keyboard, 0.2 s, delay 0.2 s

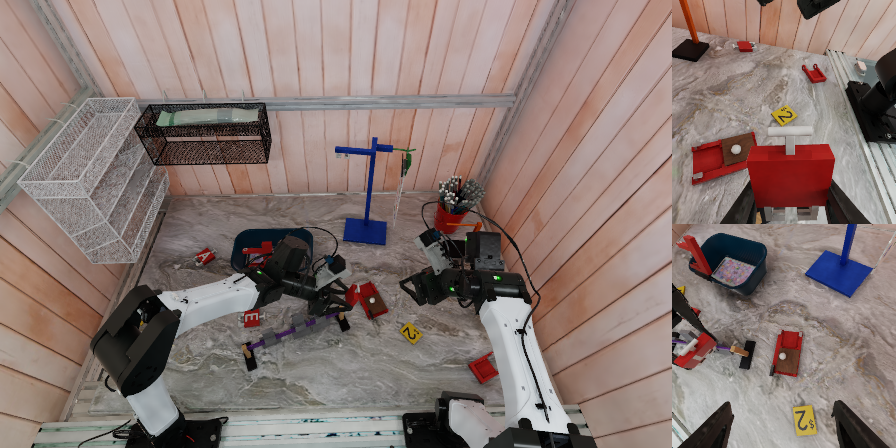R 181 673 392, -52 70 50, 82 22 54, 71. L 24 735 373, 89 44 -6, 4 -22 -98, 45. Camera 893, 0 77 64, 100 0 0

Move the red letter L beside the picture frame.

R> a16 r3 i4 q5 j5 L> a9 r13 w11 e1 l7 x5
